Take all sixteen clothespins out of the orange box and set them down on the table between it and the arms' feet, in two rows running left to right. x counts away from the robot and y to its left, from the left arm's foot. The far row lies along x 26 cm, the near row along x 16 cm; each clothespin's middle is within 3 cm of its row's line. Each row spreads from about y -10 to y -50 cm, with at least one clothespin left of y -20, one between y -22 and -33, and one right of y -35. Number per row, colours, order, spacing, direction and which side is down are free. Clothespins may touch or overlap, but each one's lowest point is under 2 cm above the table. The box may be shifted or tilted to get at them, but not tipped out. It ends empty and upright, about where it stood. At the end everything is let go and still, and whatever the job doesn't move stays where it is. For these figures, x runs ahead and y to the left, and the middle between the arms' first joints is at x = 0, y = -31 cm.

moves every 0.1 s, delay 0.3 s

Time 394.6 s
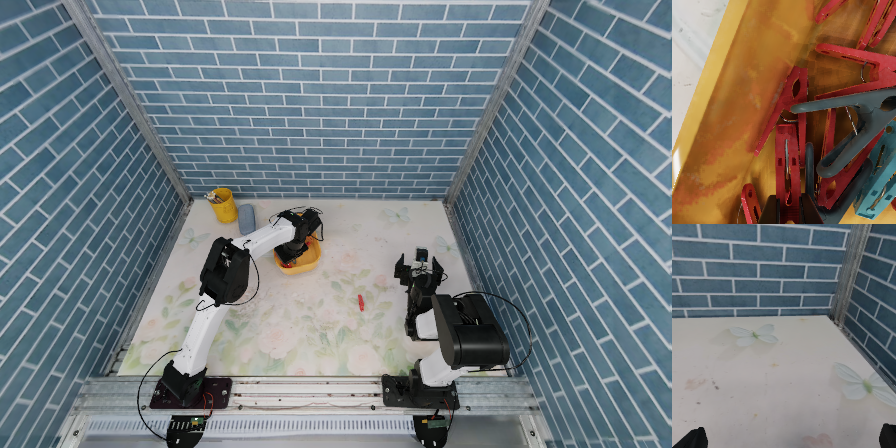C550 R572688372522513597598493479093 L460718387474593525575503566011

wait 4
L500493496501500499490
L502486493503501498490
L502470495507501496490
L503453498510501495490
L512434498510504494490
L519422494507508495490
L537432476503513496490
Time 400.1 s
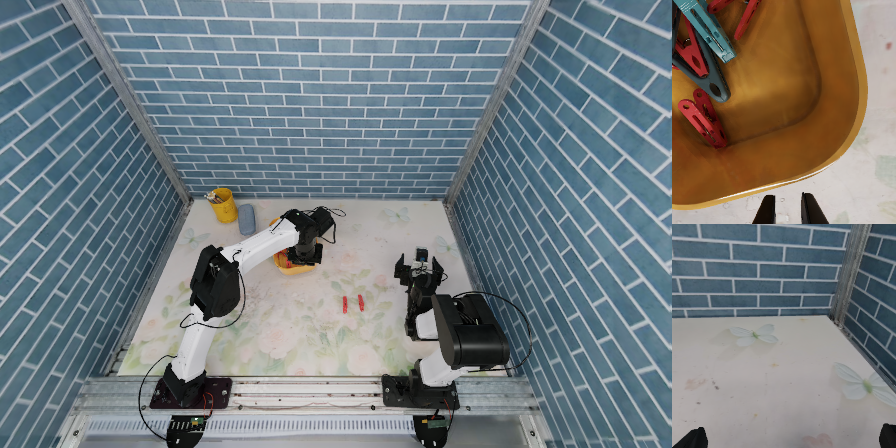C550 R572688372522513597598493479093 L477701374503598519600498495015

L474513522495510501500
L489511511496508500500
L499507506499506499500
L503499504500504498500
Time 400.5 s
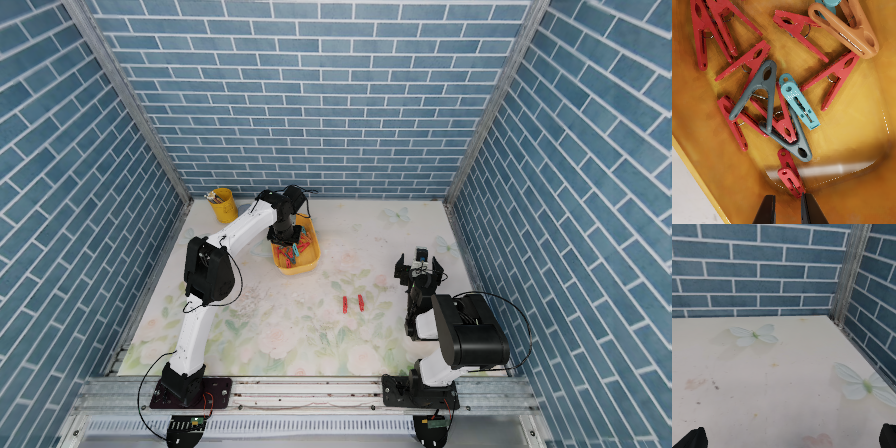C550 R572688372522513597598493479093 L459702390503599516599499488015

L502495504501502498500
L501495504
L501495504
L501494504
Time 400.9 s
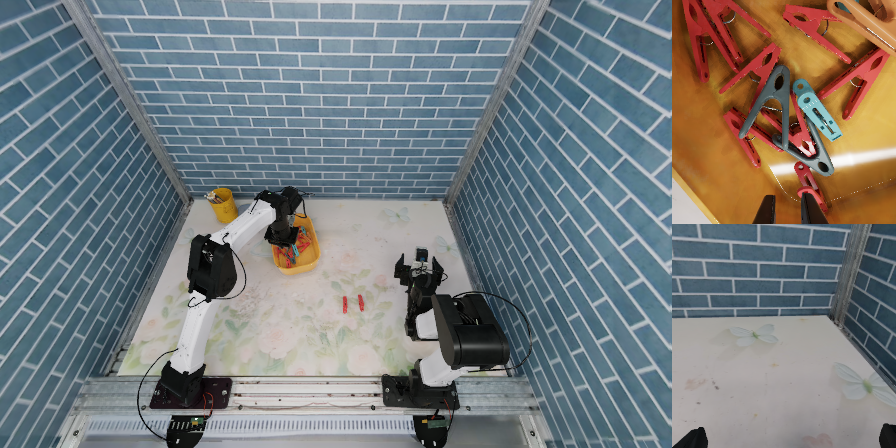C550 R572688372522513597598493479093 L458705390504599512598498483015

L502494504
L501495503
L501497501
hold
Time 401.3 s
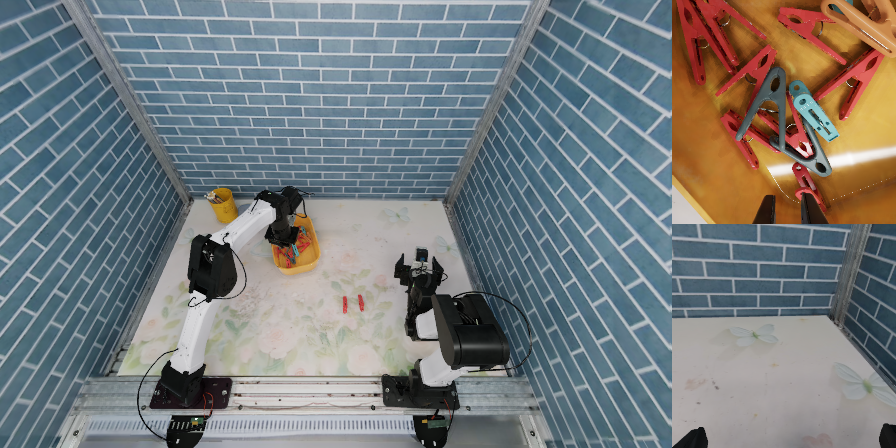C550 R572688372522513597598493479093 L459705391505599513598497482015

L499501498
L499502498
L499501498
L499501499
L499501499
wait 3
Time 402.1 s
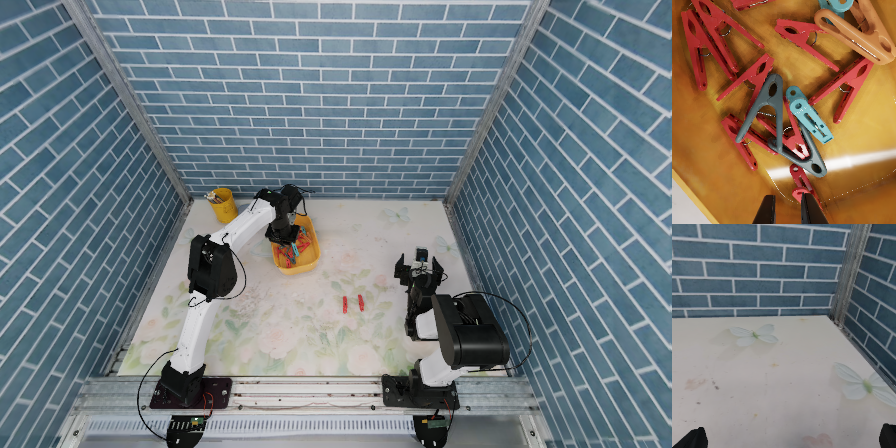C550 R572688372522513597598493479093 L459704391506599514598497482015

L502506495501497501517
L506510490502494502517
L505513488503491502509
L508503494507490501500
L508490503511491500500
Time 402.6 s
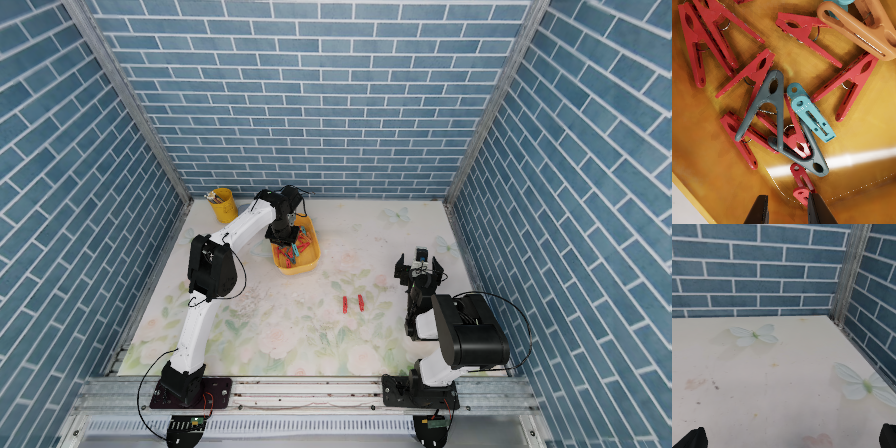C550 R572688372522513597598493479093 L459708389504599510599498484031

L506481509512492499500
L503479511512494499500
L501482509510496499500
L500483507508497499500
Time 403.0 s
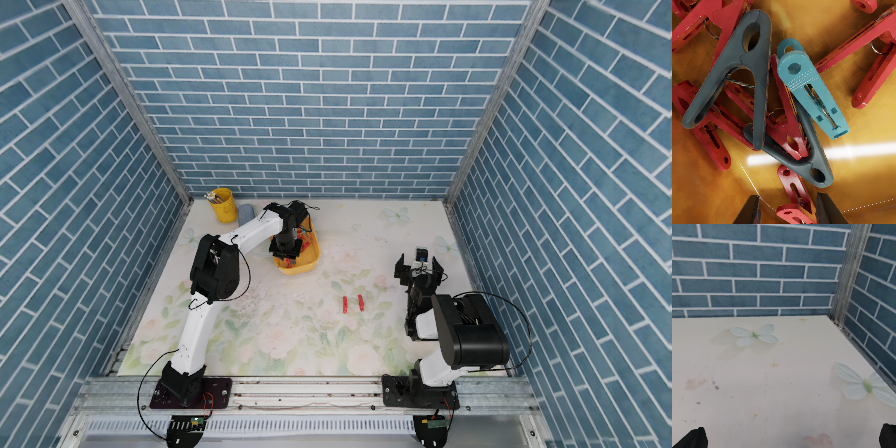C550 R572688372522513597598493479093 L461715384500600509599501490031

L501482507507498499500
L501481507507498499500
L501481507507498499500
L501481507507499499500
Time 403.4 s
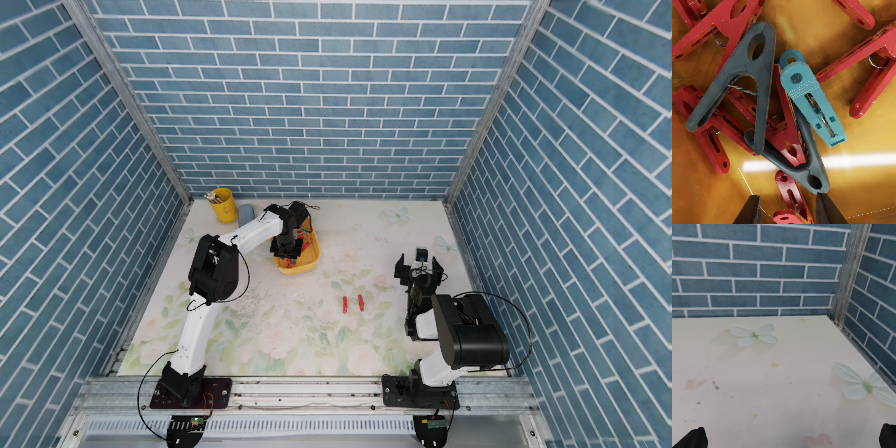C550 R572688372522513597598493479093 L461715384500599511600501492031

L501481507507499499500
L501483506506499499500
L501488504504499500500
L500496501
hold
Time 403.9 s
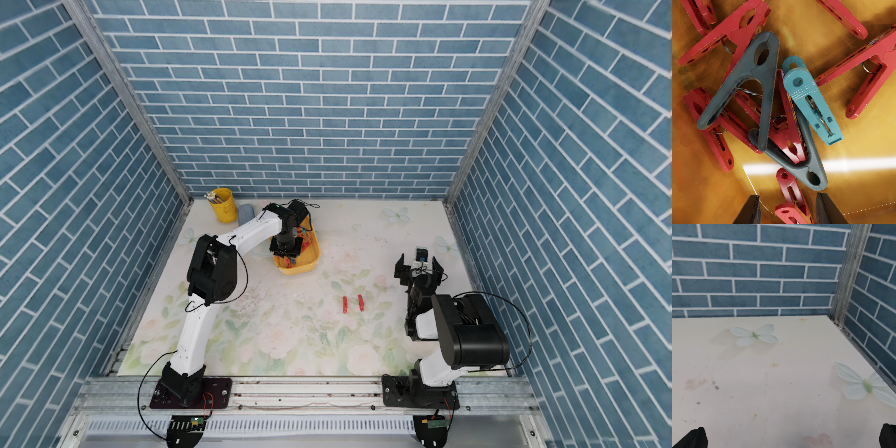C550 R572688372522513597598493479093 L461712386501599515600500493031

L500502500
L500502500
L500502500
L500502500
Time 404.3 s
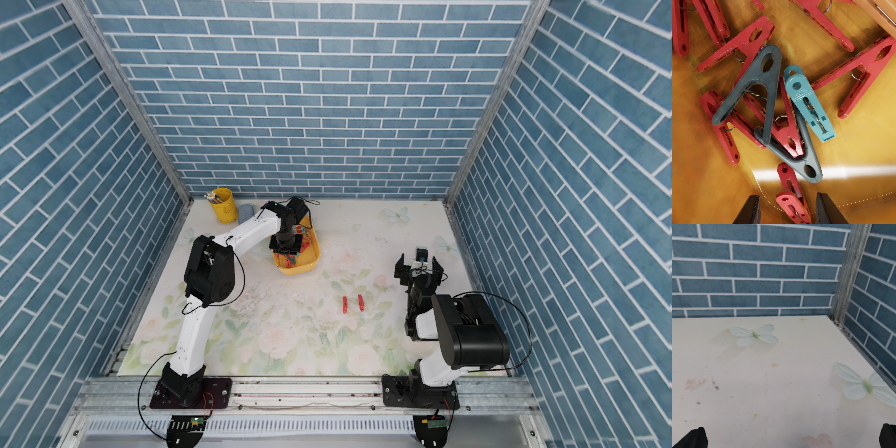C550 R572688372522513597598493479093 L461710386500599517600501494031

L500502500
L500502500
L500502500
L500502501
L500502501
hold
L500502500
L500503500
L500503500
L500503500
L500503500
L499508499
L499512498498500501500
L498515497497500502500
L497519495495500502500
L497517496496500502500
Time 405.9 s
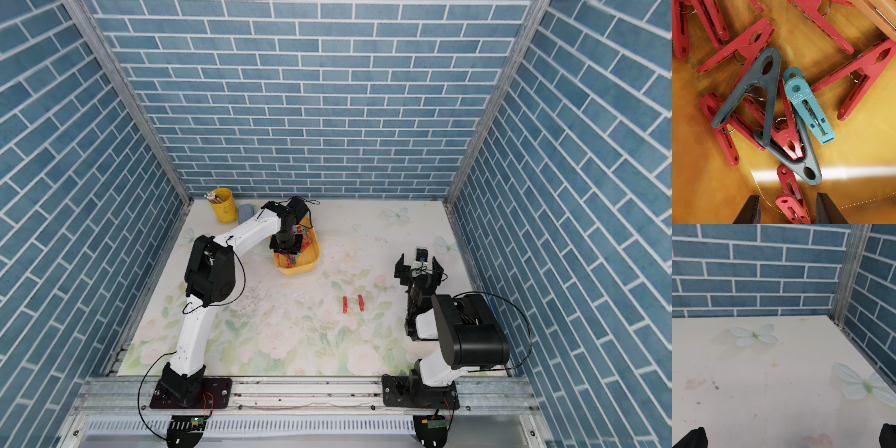C550 R572688372522513597598493479093 L461710387500599517600501494031

L498513496497500501500
L499507497
L499505497
L499505497
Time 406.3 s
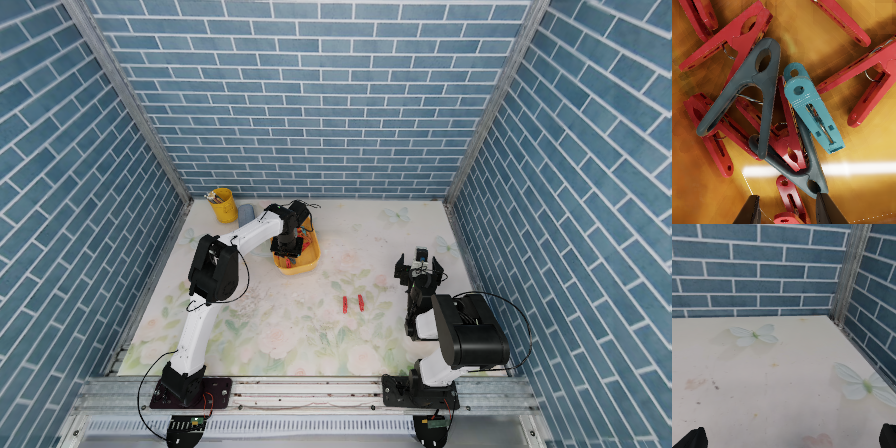C550 R572688372522513597598493479093 L461715386498599514600503494031

L499505497
L499505496
L499505496
L499504496
L499502498
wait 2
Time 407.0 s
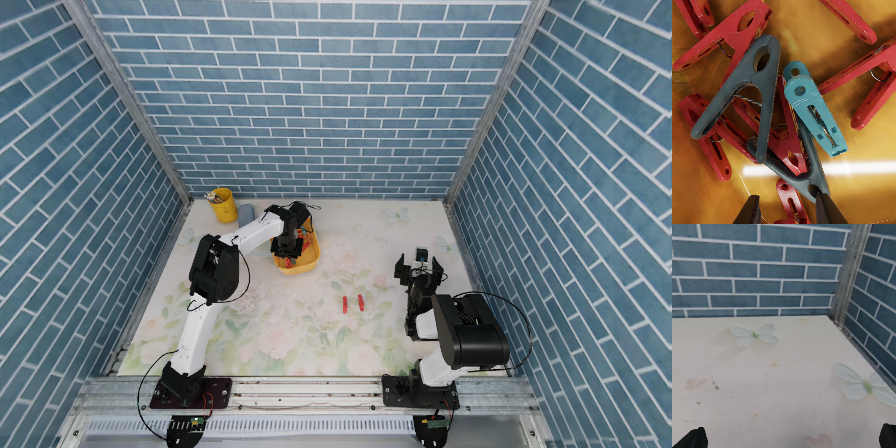C550 R572688372522513597598493479093 L461716385498599513600503494031

hold
L501500499499500500468
L501500499499500500468
L501500500499500500488
L500500501500500500490
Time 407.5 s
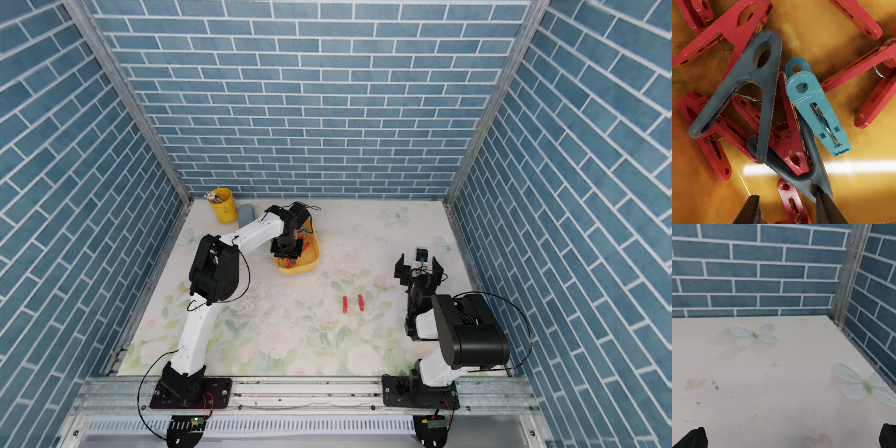C550 R572688372522513597598493479093 L461716385498599513600503494012

L501500501500500500489
L501500500500500500489
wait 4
L501490502502500499490
L502481503504500498490
L503464504508500496490
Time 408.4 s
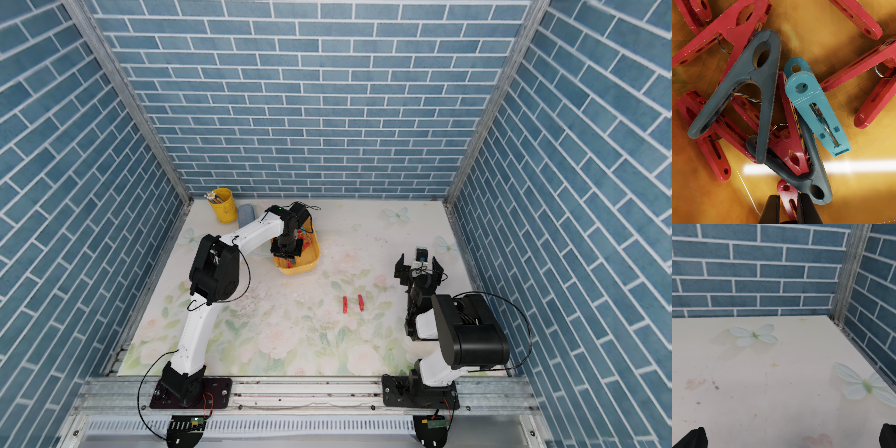C550 R572688372522513597598493479093 L461716385498599513600503494011

L503448506511500494490
L509429500511500495490
L514415493509499496490
L527426477505498497490
L535445458
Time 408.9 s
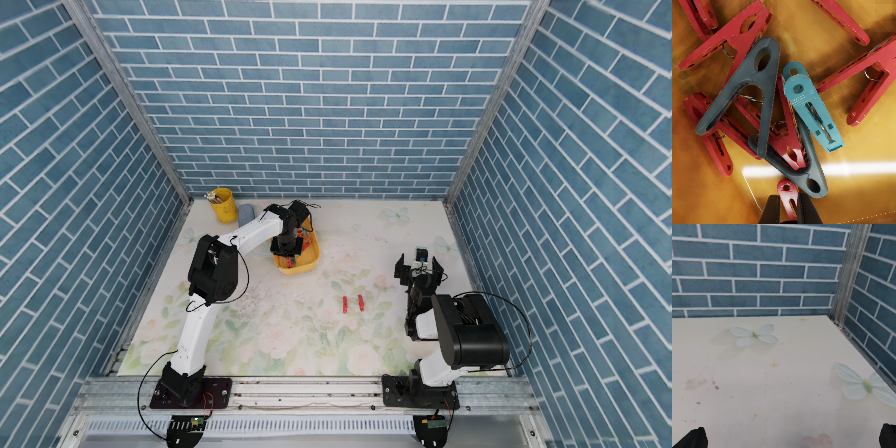C550 R572688372522513597598493479093 L461710386500599516600501494011

L538475443497496502490
L539491442496495503490
L536502448498493503490
L533510453499492502490
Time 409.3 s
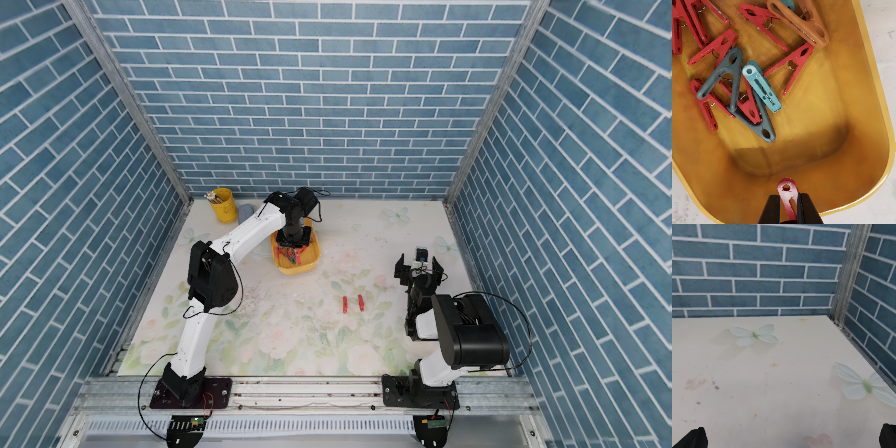C550 R572688372522513597598493479093 L475695378504598519600498492011

L530520456499491503490
L532524461500491502490
L531530468501492501490
L528538472501492502490
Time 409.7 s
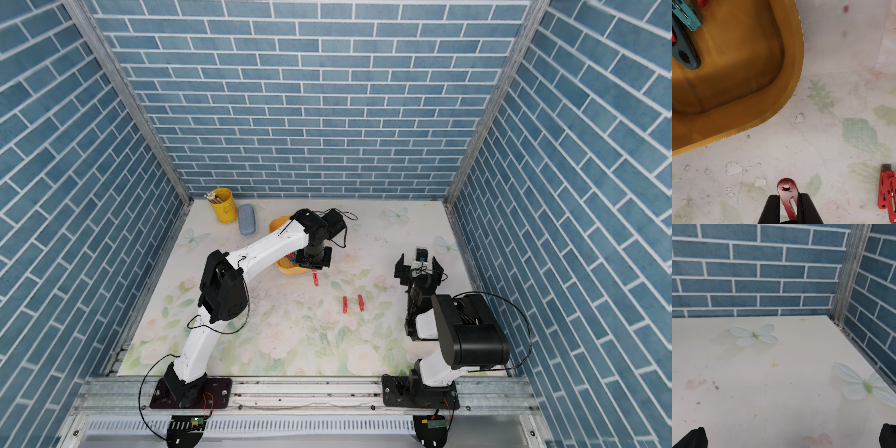C550 R572688372522513597598493479093 L489699360501599514600500494011

L519538480500493502490
L513534487501493502490
L506525495502494501490
L502519500502496500490
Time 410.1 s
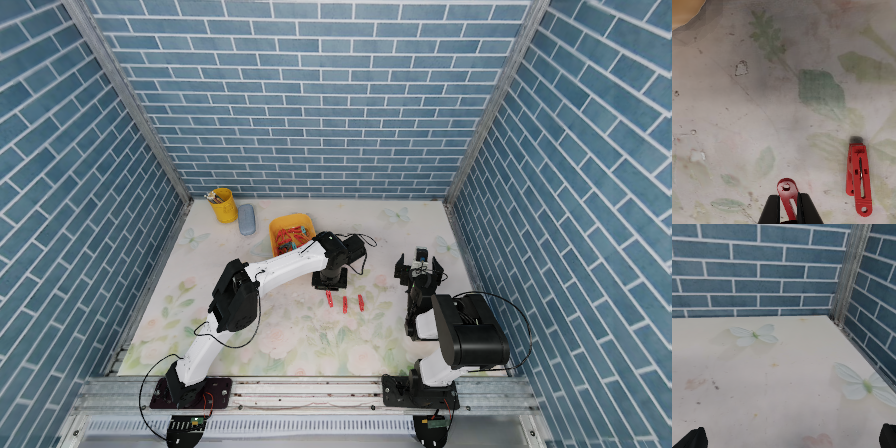C550 R572688372522513597598493479093 L500710349499599512600501498011

L499513502502497500490
L498510502
L497507502502498501521
L496505501502499501521
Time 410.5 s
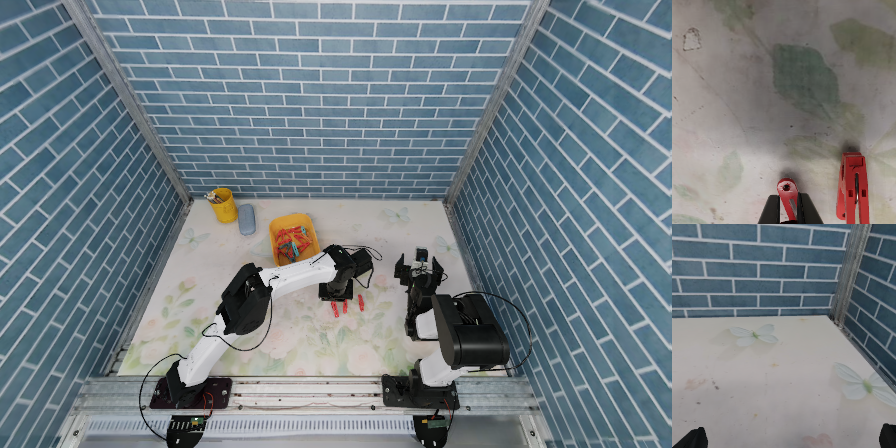C550 R572688372522513597598493479093 L502716347499599512600501501011

L496505501502499501517
L495504501
L496501501
L495501501
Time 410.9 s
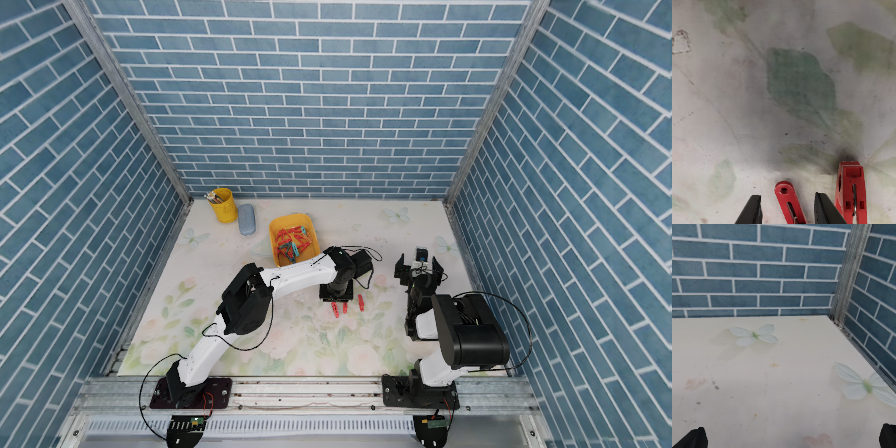C550 R572688372522513597598493479093 L503718347499599512600501501030

L495500501
L497498502
L499496502
L500495501
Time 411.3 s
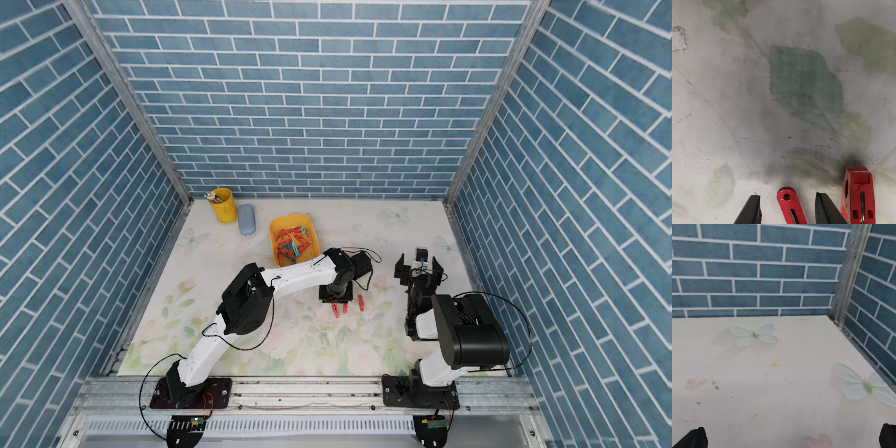C550 R572688372522513597598493479093 L502719347498599512600502502031

L500495501
L500495500
L500495500
L501495500
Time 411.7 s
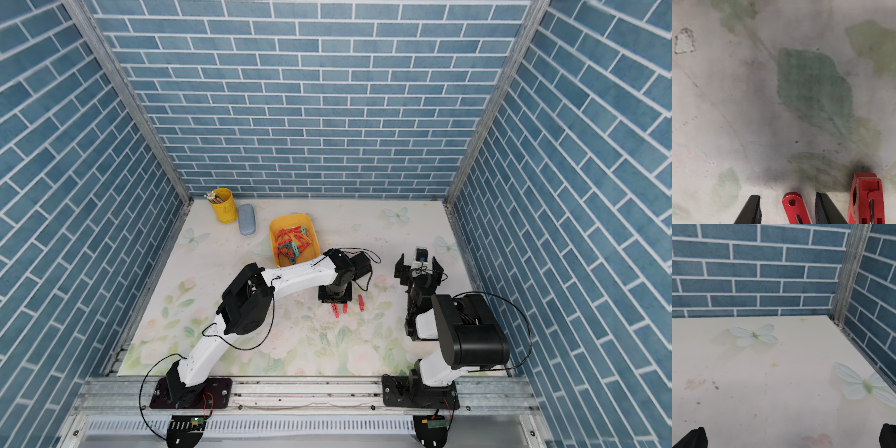C550 R572688372522513597598493479093 L501720347497599513600503502031

L501495500
L501495500
L501495500
L501496501
L500498500
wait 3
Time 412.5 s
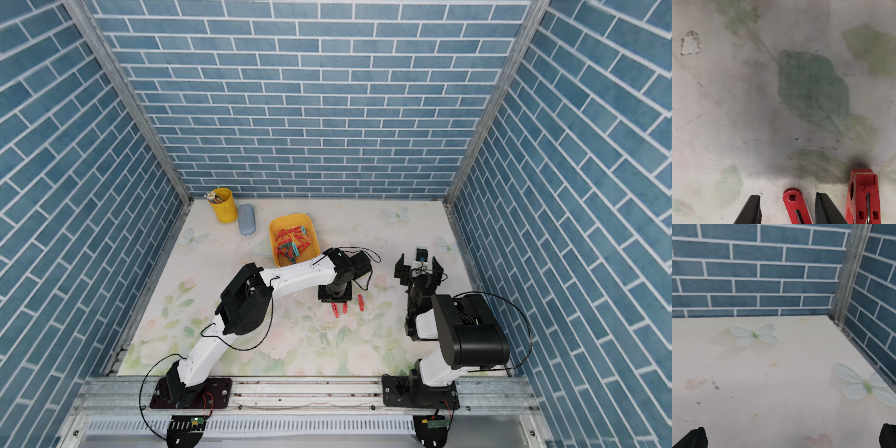C550 R572688372522513597598493479093 L501718347498599514600502502031

L503503494500490498500
L505506488500481496500
L506507486501476495494
L509506485501476494494
L510503490501483494500
L508502495500489495500
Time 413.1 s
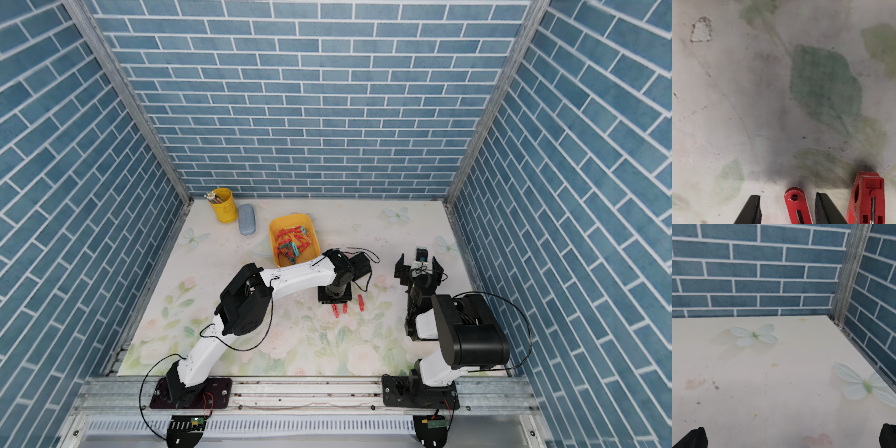C550 R572688372522513597598493479093 L501720345497599514599501515029

L505501498500494497500
L504501498499497498500
L503501498
L503501498
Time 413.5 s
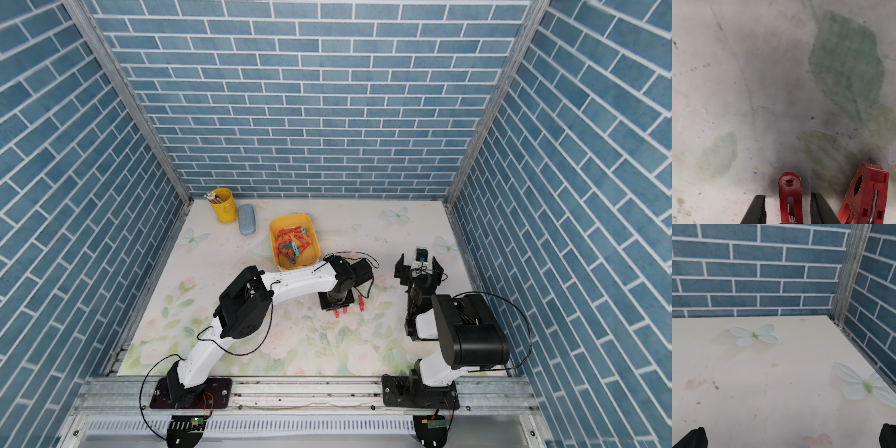C550 R572688372522513597598493479093 L503720343498599516596497528025

L503501498
L503501498
L502501499
hold
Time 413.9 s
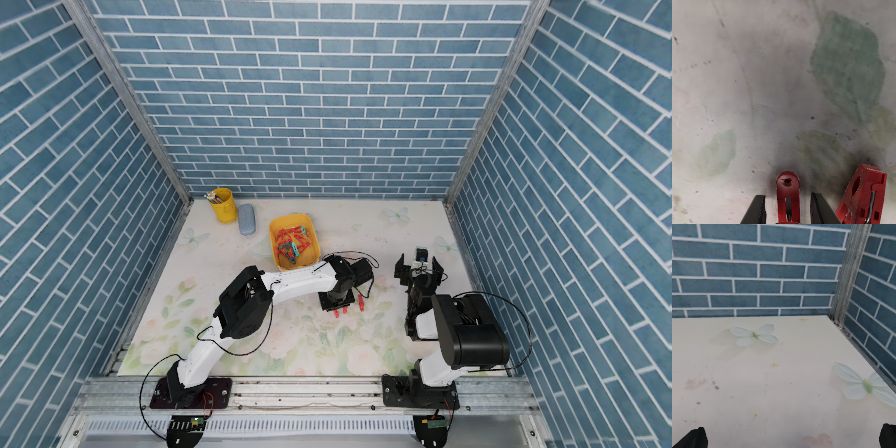C550 R572688372522513597598493479093 L503720343499599515595497530025

hold
hold
hold
L501501500500500500474
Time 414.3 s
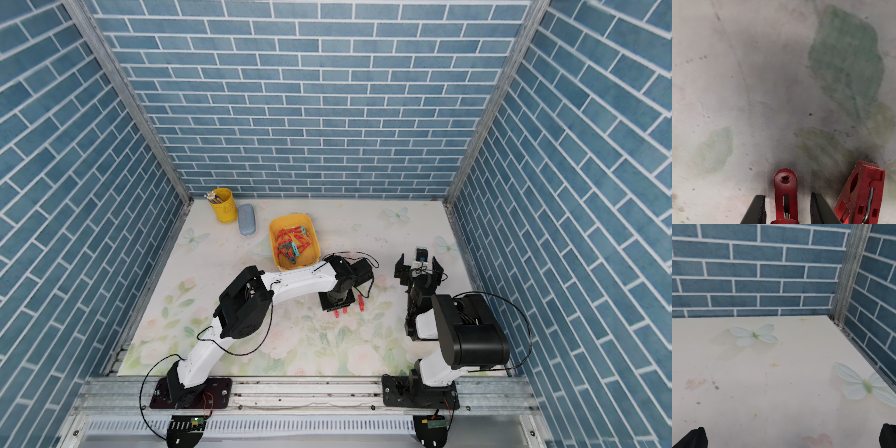C550 R572688372522513597598493479093 L504720343499599515595496530025

L501501500500500500474
L501501500500500500489
L501501500500500500489
L500501500500500500489
L499495503
